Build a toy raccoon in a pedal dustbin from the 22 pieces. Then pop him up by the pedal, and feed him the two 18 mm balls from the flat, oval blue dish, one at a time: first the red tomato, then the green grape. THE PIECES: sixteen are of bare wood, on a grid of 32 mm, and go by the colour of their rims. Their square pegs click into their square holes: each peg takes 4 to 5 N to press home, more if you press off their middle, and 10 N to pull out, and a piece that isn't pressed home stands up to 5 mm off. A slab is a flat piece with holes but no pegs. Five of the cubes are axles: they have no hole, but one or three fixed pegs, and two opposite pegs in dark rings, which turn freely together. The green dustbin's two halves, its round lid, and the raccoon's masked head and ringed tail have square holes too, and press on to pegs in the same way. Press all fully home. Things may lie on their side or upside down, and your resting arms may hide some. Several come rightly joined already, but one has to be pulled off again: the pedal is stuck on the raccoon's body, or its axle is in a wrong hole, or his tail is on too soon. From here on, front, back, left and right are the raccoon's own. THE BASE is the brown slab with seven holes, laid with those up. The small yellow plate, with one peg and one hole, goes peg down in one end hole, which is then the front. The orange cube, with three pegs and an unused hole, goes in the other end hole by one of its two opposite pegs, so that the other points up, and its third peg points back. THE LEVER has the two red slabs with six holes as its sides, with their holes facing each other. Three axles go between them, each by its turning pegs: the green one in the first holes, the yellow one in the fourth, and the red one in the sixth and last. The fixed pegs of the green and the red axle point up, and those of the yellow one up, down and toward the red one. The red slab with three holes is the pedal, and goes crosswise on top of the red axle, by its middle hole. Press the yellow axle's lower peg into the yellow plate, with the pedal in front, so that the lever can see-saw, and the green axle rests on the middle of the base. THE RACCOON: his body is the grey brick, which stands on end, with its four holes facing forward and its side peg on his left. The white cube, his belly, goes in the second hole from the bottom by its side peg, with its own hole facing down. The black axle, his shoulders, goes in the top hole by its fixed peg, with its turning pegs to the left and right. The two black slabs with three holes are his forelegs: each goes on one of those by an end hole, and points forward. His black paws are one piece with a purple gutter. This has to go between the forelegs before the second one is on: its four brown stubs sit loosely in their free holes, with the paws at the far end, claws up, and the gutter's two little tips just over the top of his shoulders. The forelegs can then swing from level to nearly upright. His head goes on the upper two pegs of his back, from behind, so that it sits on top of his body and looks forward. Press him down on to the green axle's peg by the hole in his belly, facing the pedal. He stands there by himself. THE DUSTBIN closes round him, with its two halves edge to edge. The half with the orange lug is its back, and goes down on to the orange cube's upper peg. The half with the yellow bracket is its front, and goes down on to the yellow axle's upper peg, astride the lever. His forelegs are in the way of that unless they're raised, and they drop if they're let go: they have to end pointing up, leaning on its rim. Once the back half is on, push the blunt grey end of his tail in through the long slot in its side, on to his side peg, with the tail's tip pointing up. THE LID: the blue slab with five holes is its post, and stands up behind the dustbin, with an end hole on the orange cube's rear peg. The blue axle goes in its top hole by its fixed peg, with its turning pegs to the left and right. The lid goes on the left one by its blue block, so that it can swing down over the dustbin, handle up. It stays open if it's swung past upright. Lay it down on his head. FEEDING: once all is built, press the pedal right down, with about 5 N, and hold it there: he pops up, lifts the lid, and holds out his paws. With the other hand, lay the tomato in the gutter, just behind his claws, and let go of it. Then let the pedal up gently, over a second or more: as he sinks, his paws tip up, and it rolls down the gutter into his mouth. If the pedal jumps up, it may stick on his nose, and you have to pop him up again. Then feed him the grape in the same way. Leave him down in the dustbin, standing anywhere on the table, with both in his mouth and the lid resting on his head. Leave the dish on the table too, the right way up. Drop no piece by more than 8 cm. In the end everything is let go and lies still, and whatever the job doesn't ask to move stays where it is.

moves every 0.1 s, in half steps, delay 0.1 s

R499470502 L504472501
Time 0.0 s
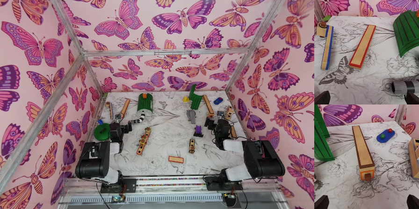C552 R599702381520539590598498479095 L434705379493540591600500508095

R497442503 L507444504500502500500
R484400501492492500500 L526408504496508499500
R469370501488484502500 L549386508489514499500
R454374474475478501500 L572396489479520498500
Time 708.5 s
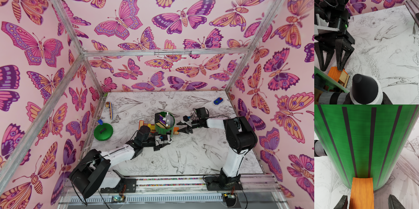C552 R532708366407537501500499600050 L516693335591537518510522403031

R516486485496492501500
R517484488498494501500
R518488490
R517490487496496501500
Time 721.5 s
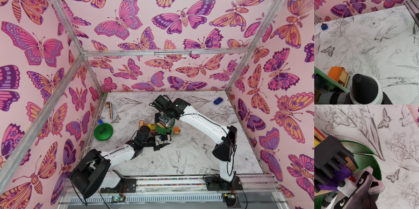C552 R513671367499585553565460565000 L516693335591537518510523403031

R514574456469496482500
R513578454469496480500
R513582454467494481500
R516588451464494479500
R518592449464494478500
R517596447461494476500
R517596447461494476500
R517596447461494476500
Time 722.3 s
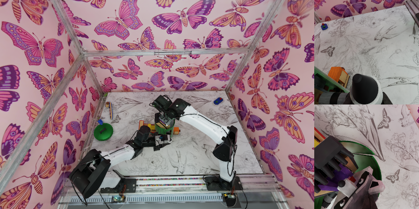C552 R513671367499585553565460565000 L516693335591537518510523403031

R517596447461494476500
R517596447461494476500
R517596447461494476500
R517596447461494476500
R517596447461494476500
R517596447461494476500
R519596444459494477500 L498494513502496499490
R517598440459494475500 L495488525508492498490
R517600438457492475500 L494482535511488496490
R518600434457492475500 L493478546516486497490
R517602432454492474500 L492472557518482497490
R517602432454492474500 L494472554518482497490
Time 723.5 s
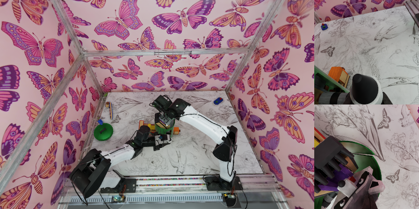C552 R513671368499585553565460565000 L516693336591536518510522403031

R517602432454492474500 L493472552518482499490
R517600432454492474500 L493472552518482499490
R517600432454492474500 L493470552518482499490
R517602432454492474500 L493470552518482499490
R517600432454492474500 L492472550518482499490
R517602432454492474500 L492470550518482499490
R517600432454492474500 L492470550518482499490
R517602432454492474500 L492470550518482499490
R517600432454492474500 L492470550518482499490
R517600432454492474500 L492472550518482499490
R512582457467494481500 L494480542514486498490
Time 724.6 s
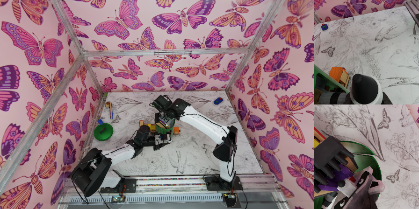C552 R513671367499585553565460565000 L516694336592536518510522403031

R506562479479496486500 L493488531508492498490
R505558484479496487500 L494488529507492496490
R503542489486496490500 L497492518504496499490
R500524494492498494500 L500498506502498499490
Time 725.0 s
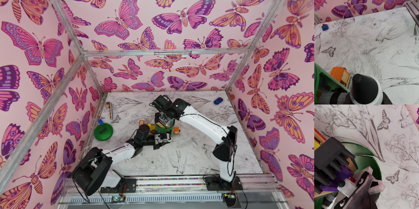C552 R513671368499584554565460565000 L515693337592535517510522403031

R501522491487498504500 L499498504
R500520494480498517500 L500498506
R499520490475498527500 L500498506
R502522487470498532500 L501498504
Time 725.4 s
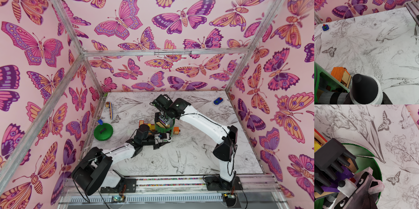C552 R512671369496585552566463565000 L515693338592535518510522403031

R502522480468498533500
R500522479468498533500
R500522479466498533500
R499524477466498533500
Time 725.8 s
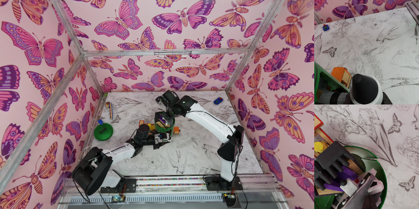C552 R512671369480588544571482568000 L515693338592535518510522403031

R499524477466498533500
R499522475467498535500
R502532472468498520500
R507544469471498507500
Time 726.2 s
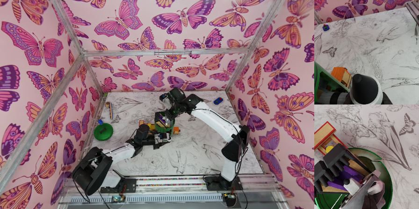C552 R512671369467587536572499569000 L515693338592535518510522403031

R512556463471498494500
R517566459469500488500
R520572456468500485500
R521576454468500485500
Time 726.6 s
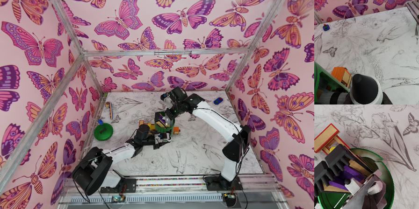C552 R512671369463587533572505569000 L515693338592535518511522403031

R523580453466500483500
R525586451465500481500
R526590448462500478500
R530594447459500477500
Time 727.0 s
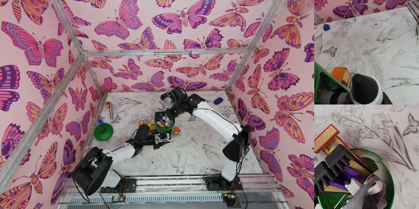C552 R512671369462586534573505569000 L515693338592535518511522403031

R533598444459500475500
R533600444459500475500
R533600444459498475500
R533600444459498475500
R533600444459498475500
R533600444459498475500
R533600444459498475500
R533600444459498475500
R533600444459498475500
R532600442459498475500
R532602434454498474500 L501502496498502501490
R531604424452496473500 L503508489494506500490
R530606413448494472500 L500502500498500501490
R534606406446494473500 L497498509502496499490
R534606406446494473500 L497498509
R535606408448494472500 L497498509
R534606406447494470500 L495494518508494500490
R533606404445494471500 L491488526513490500490
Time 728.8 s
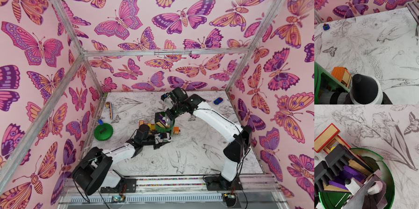C552 R513671369462586533573506569000 L516693338592535518511521403031

R533606404445494471500 L491488526513490500490
R533606404445494471500 L491488526513490500490
R533606404447494470500 L493488525513490500490
R534606406447494470500 L493488525513490500490
R534606406447494470500 L493488525513490500490
R533606408447494470500 L491488526513490500490
R533606408447494470500 L491488526513490500490
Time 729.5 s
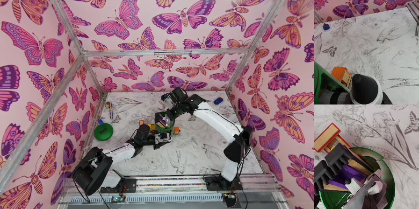C552 R513671368462586533573506568000 L516693338592535518511521403031

R533606408447494470500 L493488525513490500490
R533606408447494470500 L493488525513490500490
R533606408447494470500 L491488526513490500490
R533606408447494470500 L491488526513490500490
R533606408447494470500 L491488526513490500490
R533606408447494470500 L493488525513490500490
R500500500500500500500 L500500500500500500490
hold
R501504498
R501508491
R501508491
R501508491
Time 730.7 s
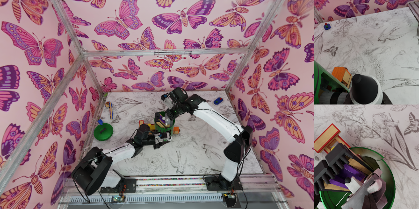C552 R513671369462586533573506568000 L516693338592535519512521403031

R501504491 L503504489498504501490
R501500491 L504506480496508499490
R501492491 L504508474494508500490
R500486492 L504510465492510500490
R498482492 L504510465490512501490
R498486492493498498500 L503510463490512501490
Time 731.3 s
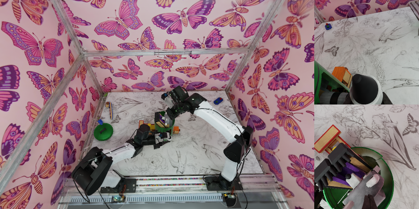C552 R513668369462586534573506568000 L516693339591535520513522403031

R499494490493498498500 L503512463490512501490
R501498489493498498500 L501510470492510500490
R500500487493498498500 L501508475494508500490
R499496490493498498500 L499506482496506499490
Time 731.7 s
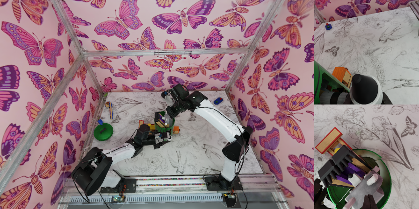C552 R513665368462586534573506568000 L516693339591535520513522403031

R496496493494498500500 L499506484496504501490
R496502493493498498500 L499506484496506499490
R497510490493498498500 L499506484496506499490
R497512490493498498500 L499506484496506499490
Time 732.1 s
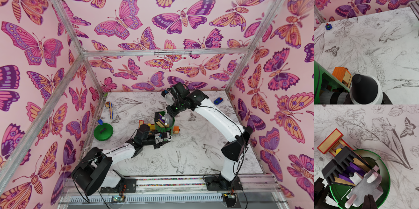C552 R513663369462586534573506568000 L516693339591535520513522403031

R498512492493498498500 L499506482496506501490
R498512492494498500500 L499506482496506501490
R498510492 L499506482496506501490
R496510493 L499506482496506501490
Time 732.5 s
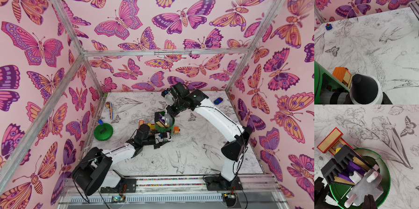C552 R513663368462586533573506568000 L516693339591535521513522403031

R496510493 L499508484496506501490
R496510493 L499508484496506501490
R496510493 L499512484494504502490
R496510493 L499512484494504502490
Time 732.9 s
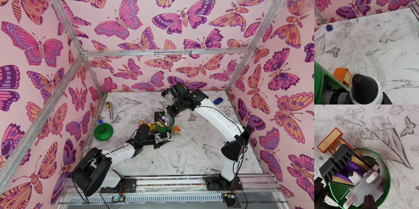C552 R513663368462586533573506568000 L516692339592535521513523404031

R498510494 L499512484494506502490
R498510494 L499512484494506502490
R498510494 L499514484494506502490
R498510494 L499512484494506502490
R498510494 L499514484494506502490
R498510494 L499514484494506502490
R498510494 L499514484494506502490
R498510494 L499514484494506502490
R498510494 L499514484494506502490
R499508496 L498514486494504502490
R499508496 L498514486494504502490
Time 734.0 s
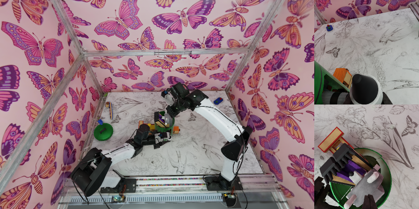C552 R513664368462587532573507569000 L516692339592534521513523404031

R499504498 L498512488496504501490
L498510488496504501490
L498510488
L498510488494504502490
L502514485494504502516
L505518484494504502516
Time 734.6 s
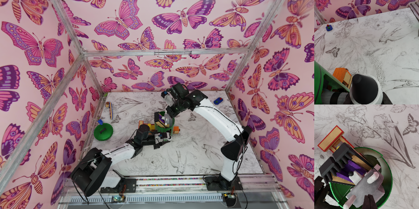C552 R513664368462587531572507569000 L516692338592535521513523404031

L507520483494504502515
L504532480489504505500
L502540479485504507500
L499544477484504509500
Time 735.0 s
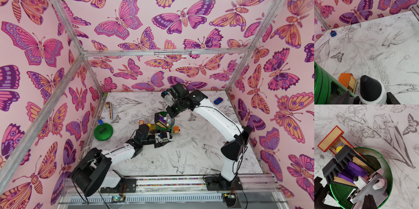C552 R513664368462587531572507569000 L516689339593530522514528405046

L499546477482504510500
L499546477480504510500
L499546477480504510500
L497546478480504510500
L497546478480504510500
L499546477480504510500
L499546477480504510500
L497546478480504510500
L497546478480504510500
L499546477480504510500
L499546477480504510500
L499546477480504510500
L499546477480504510500
L497546478480504510500
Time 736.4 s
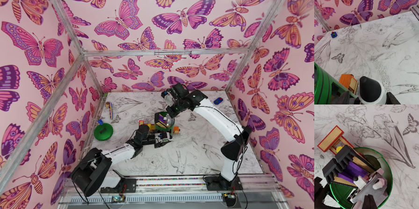C552 R513664368462587531572507569000 L516689339593530523514529405046

L498544480480502510500
L497538482481502508500
L498530486485502507500
L496530487485502507500
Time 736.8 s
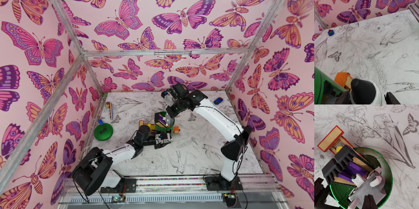C552 R513665368462587531572507569000 L517691338593532521512527405046

L496528489485502507500
L496526489487502506500
L496526487487502506500
L496526487487502506500
L496526487487502506500
L496524489487502506500
L496524489487502506500
L496522489487500506500
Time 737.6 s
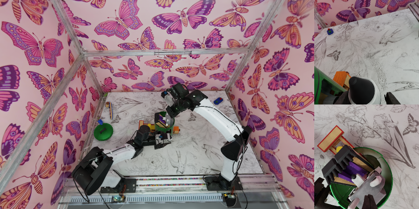C552 R513665368462587531572507569000 L517692338592532521512526404046

L496520489489502504500
L497520490489502504500
L499518490489500504500
L499516490490500503500
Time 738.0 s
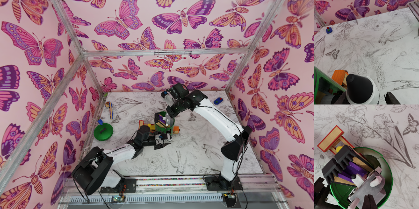C552 R513665368462587531572507569000 L516693338592533520512526404046

L499514490490500503500
L498514492490500503500
L498512494490500503500
L498512494490500503500
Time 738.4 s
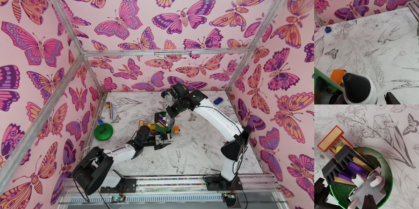C552 R513665368462587531572507569000 L516693337592534520512525404046

R493474498501504504540 L473502494490500503500
R488448495504506507540 L448492495490500503500
R481442493507512517536 L433470485492500502500
R479446494512518526511 L430454475494504502500
R486460494510520526506 L443462465490508503500
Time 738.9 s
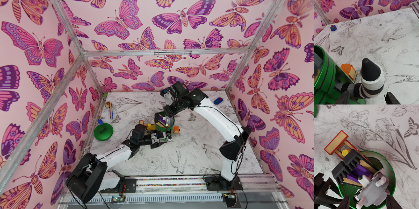C552 R510661366460586532574509567047 L509689339592533523515526405046

R486452496514522531500 L452464460487508506500
R482434501520524538500 L460454458485506507500
R482432501521524542500 L462436457487506504500
R480432498521526548500 L456444480481492508500
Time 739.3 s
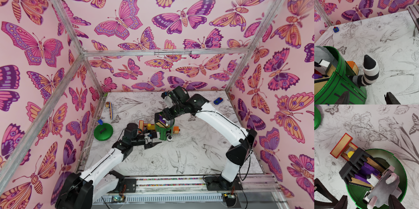C552 R509662363455582535578517560050 L502680335591534523515526405046

R480432496521528554500 L450468501471480513500
R483432491520530559500 L451502523462468518500
R484426488521530563500 L452522542460460520500
R488424489520530565500 L451534553460456520500
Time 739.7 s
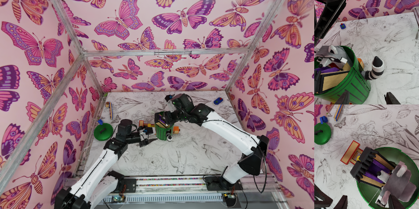C552 R508662358446573542580529552050 L495673337587539530523521405046

R490422488519530568500 L450536561462452520500
R496424487517528570500 L444532563466450519500
R501426483515526571500 L442528564469450516500
R506428479513524571500 L440528564471448515500
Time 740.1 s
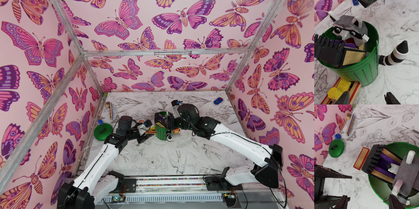C552 R508661352436558551577547543050 L489678346575553540542510410046

R510426478512522574500 L438528563474448516500
R514428477510520572500 L435526560474448516500
R520430475509518570500 L430524557476446516500
R522432477508516569500 L425522554476446516500
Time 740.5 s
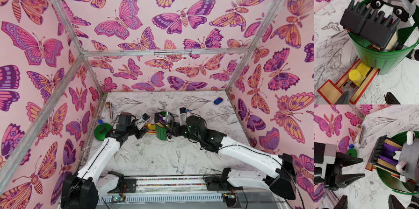C552 R510662345428541556566566536050 L480683356559564550561505421046

R524434476508514567500 L423524551476446518500
R525436480506512561500 L420524547478446517500
R525438480507510556500 L417524544478444517500
R524438484506510553500 L414524539480444517500
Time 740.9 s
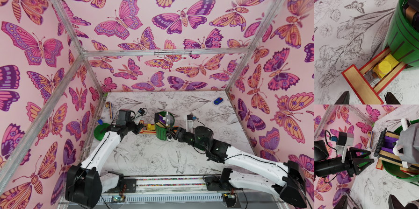C552 R514663339423526558551580531050 L470687364540573555578505438046

R524444484506508548500 L411522538481444518500
R524446489507508544500 L409520532482444518500
R524450490506508540500 L408518528483444520500
R521450494507508536500 L407516524485444519500
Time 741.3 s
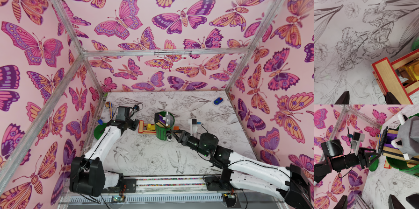C552 R517663335421515560538588529050 L459692370518580557590509458046

R520450496507506531500 L404514521486444521500
R515450500508506525500 L401514518486442521500
R511452503508506520500 L400512514486442523500
R509454503509506516500 L399510510489442524500
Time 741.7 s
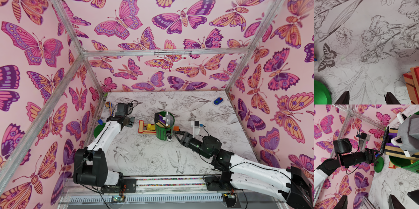C552 R518662334421510560532591527050 L448694374499584554596515478046

R509458503508506514500 L399508506489444526500
R509460503508504514500 L399508506491444526500
R509460503510504514500 L400506508492446528500
R509460503510504514500 L404512515492450528500
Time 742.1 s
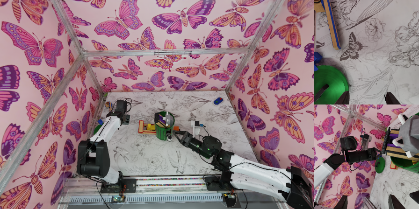C552 R518661334421508561530591527050 L433697378474585547596528503046

R509462503510504512500 L406518520494452527500
R509462503510504512500 L419530531494462521500
R509462503508504512500 L431536536496470516500
R509462503510504512500 L452524529499480511500
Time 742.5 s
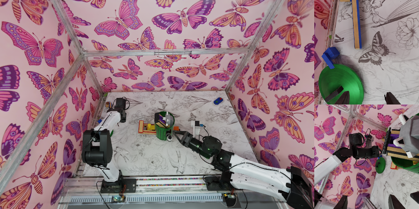C552 R518661334421508561530591527050 L423701382458583538591538518046

R509462503510504512500 L463518528503486510500
R509462503510504512500 L466514527504488507500
R509462503510504512500 L467514529504490505500
R509462503510504512500 L470518524502492506500
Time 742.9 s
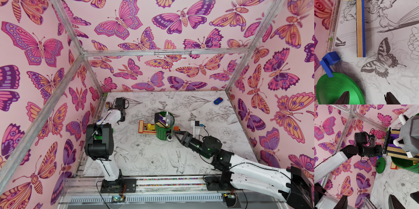C552 R518661334421508561530591527050 L418707386453581535588541523046

R509466503507504510500 L472514519501494504500
R506478505506504506500 L477510515501494504500
R504490505 L477508515501494504500
R501496504 L481506512
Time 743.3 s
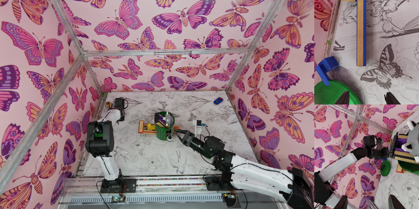C552 R519657334421502561526592530050 L416710390452581535588541525046

R501498504 L482506510
L480508508
L480510508
L481508508
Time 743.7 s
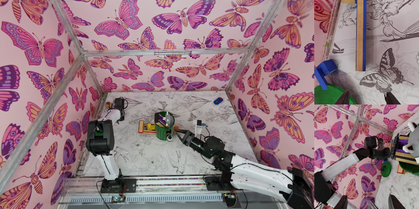C552 R519656334421501562525592530050 L415711391452580535588541526046

L485504505
L487498504
L486498502
L488498502
